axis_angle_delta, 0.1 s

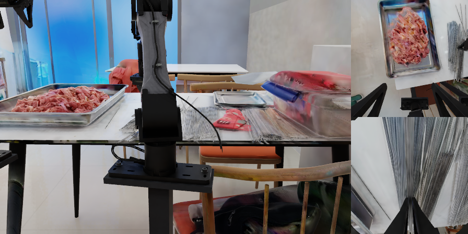R 419 -92 57, 8 0 -100, -8 -100 -1, 9. L 278 268 305, 47 -2 -88, -2 -100 1, 92. Camera -524 -353 262, 95 17 -26, 18 -98 0

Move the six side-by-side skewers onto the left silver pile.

right position: -0.3 -0.1 -3.0; rotation: -0.51 0.85 -0.14 2.6; gripper: 2.2
left position: 0.0 0.0 0.0
